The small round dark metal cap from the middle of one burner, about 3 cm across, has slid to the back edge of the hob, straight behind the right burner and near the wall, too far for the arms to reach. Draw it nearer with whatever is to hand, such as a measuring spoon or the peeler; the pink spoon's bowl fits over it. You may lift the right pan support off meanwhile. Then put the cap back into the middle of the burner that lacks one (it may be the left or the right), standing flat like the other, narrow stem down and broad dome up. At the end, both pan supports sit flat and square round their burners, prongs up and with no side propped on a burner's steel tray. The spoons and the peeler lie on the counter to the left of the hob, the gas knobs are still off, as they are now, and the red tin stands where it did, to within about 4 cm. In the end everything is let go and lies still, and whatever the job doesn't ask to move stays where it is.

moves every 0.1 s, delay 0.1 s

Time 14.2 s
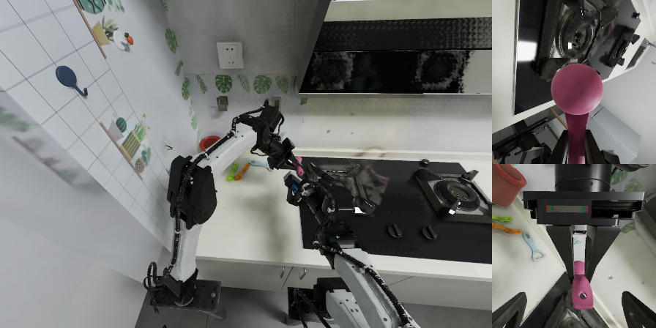C549 R540628347477515596564428527094 L542631355576564486565429526015

R501485502504501501500 L502492503503501497490
R501485502504501501500 L503492503503501497490
R501485502504501501500 L503492503503500497490
R501485502504501501500 L503492503503500497490
R501485502504501501500 L502492503503501497490
R501487502504501501500 L502492503503500497490
R501492501503501501500 L503492503503501497490
R500495500 L503492503503501497490
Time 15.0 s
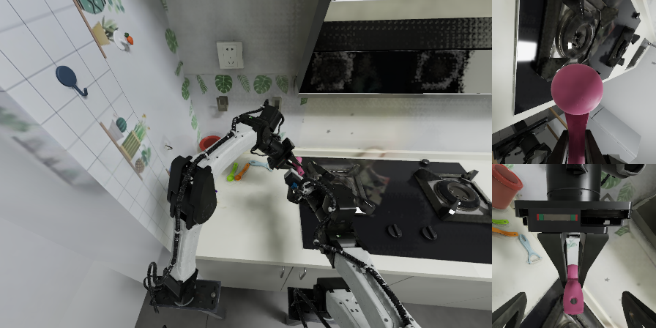C549 R540625347477512597564427524094 L542631355576564486565429526015

R500497500 L502492503503500497490
R500497500 L502492503503500497490
R500497500 L502492503503500497490
R500498500 L502492503503500497490
R500499500 L501496501502500499490
R500500500500500500500 L500500500500500500490
R500501500500500500460
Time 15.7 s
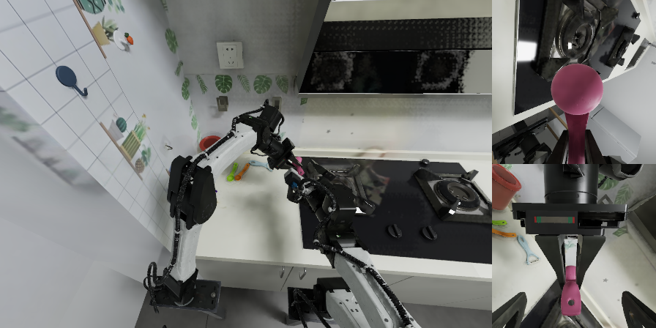C549 R540625348477511597564427524094 L542631355576564486565429526015

R500501500500500500460
R500501500500500500460
R500501500500500500460
R500501500500500500460
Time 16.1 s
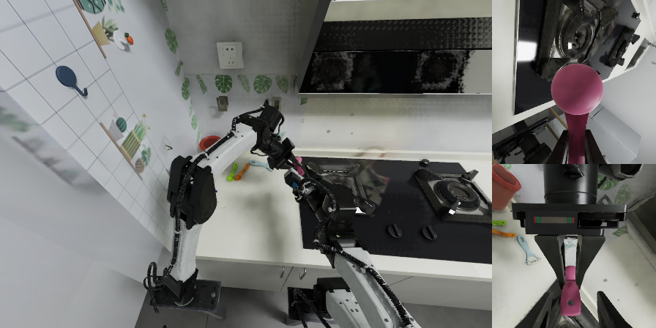C549 R540625348477511597564427524035 L542631355576564486565429526015

R500501500500500500474
R501499500500500500483
R501499500500500500483
R501499500500500500483
L499501499500500501536
L499501499500500501536
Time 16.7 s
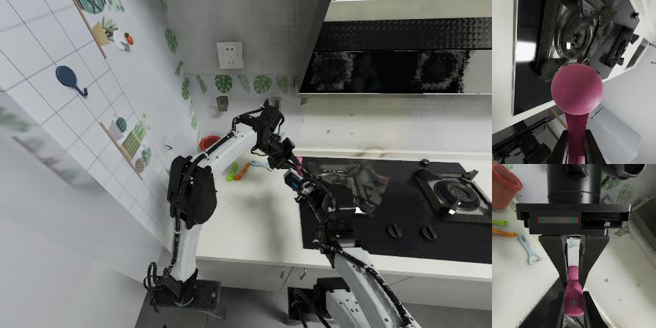C549 R540625348477512597564427524018 L542631355576564486565428526020

L499500499499500500526
hold
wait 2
R505507494501498501490 L489489498
R510515488501497502490 L479478498499501499500
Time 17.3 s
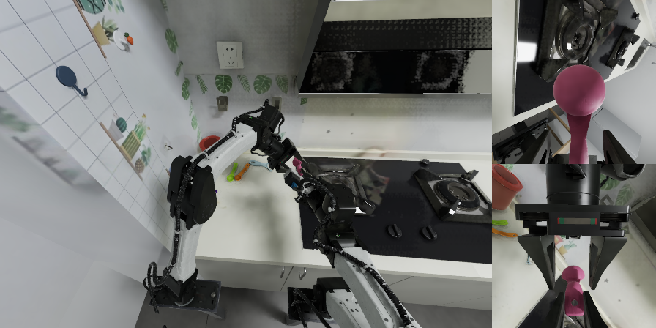C549 R540625348477512597564427524018 L542631355576564487565429526050

R514523482501495503490 L472467496
R505524483500493502490 L475464499502502496500
R510524488499497505490 L470463499507503499500
R517521493499501507490 L465465497510504502500
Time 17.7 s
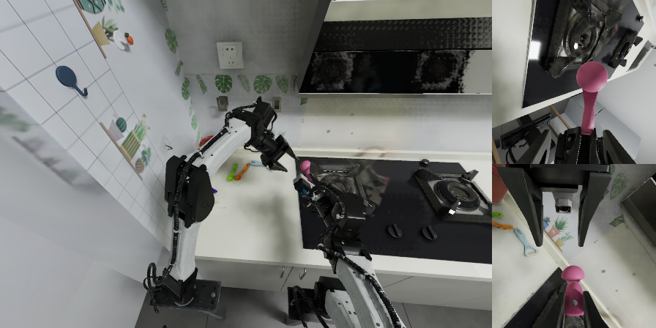C549 R547628345479510597565428522018 L535629356574566485567431528050

R527525494498505509490 L458463497514504505500
R521523495498504508490 L464468498513502504500
R520515502499507510490 L462480497514503508500
R524507508500510513490 L461492497516504512500
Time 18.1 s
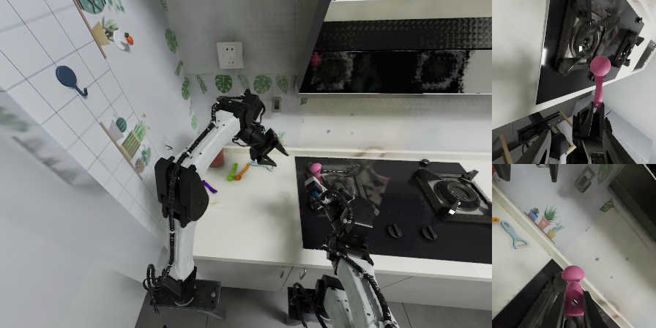C549 R556631344486508599571431515018 L526623357571570489571432520050

R522505507500510511490 L467496498514504511500
R530500509501515512490 L463496498516503513507
R536493512503519513490 L458495499518504514507
R532494511502516511490 L466494499515503511500
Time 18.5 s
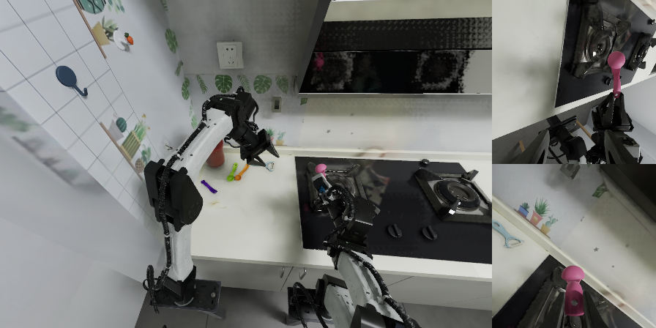C549 R562633347494508600579439510018 L517623356562578496578439510054

R537492512503518512490 L464491504518503511500
R541491513503520513490 L462491506521504512500
R534495510502517511490 L469492506517503510500
R537498510501519512490 L466489510521503511505
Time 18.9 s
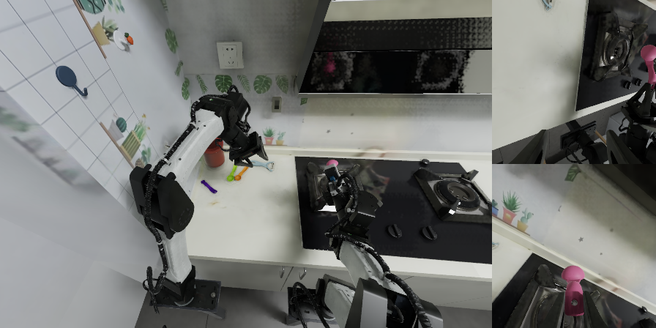C549 R572631351509507599586448496018 L507624356552585504585448500056

R540502510500521514490 L464488513524504512505
R547505513498524517490 L457490512526504515505
R550507512498525518490 L453487513528504516500
R550510511497525518490 L452486513528504516500
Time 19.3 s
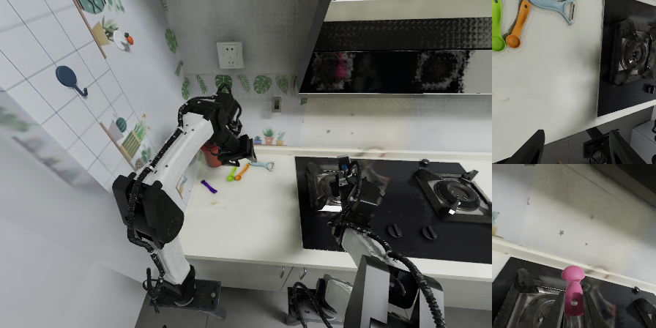C549 R583629356526508596589459480018 L496624356542589515591459489062

R551515510496525519490 L452487513528504517500
R551518510496523519490 L454487514527504517505
R551518509496522518490 L457487514526504517505
R542519505496518515490 L466486515523504513500
